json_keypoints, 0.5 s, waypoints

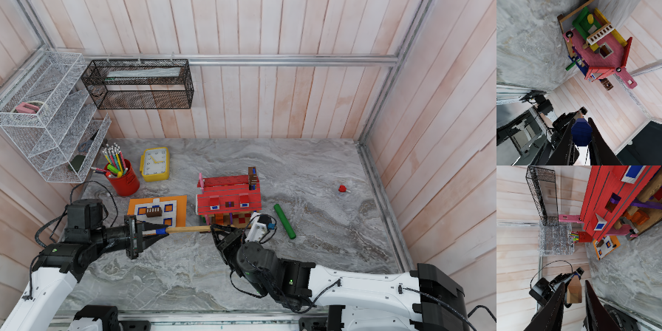R 188 12 239, 74 63 -24, -15 -19 -97, 26. L 205 158 212, 38 -83 -42, 80 7 60, 19. Camera -124 -62 877, 64 -1 -77, -1 -100 0
{"right": {"points": [98.9, -63.8, 267.8, 191.3, 16.0, 261.6, 184.2, 7.2, 216.7]}, "left": {"points": [159.6, 256.9, 262.2, 220.9, 159.1, 223.9, 189.5, 156.5, 200.5]}}

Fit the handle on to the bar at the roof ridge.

{"right": {"points": [92.7, -119.0, 270.0, 170.3, -26.6, 243.8, 163.7, -53.7, 192.9]}, "left": {"points": [202.0, 256.3, 245.4, 255.6, 159.5, 197.1, 235.0, 160.6, 179.6]}}
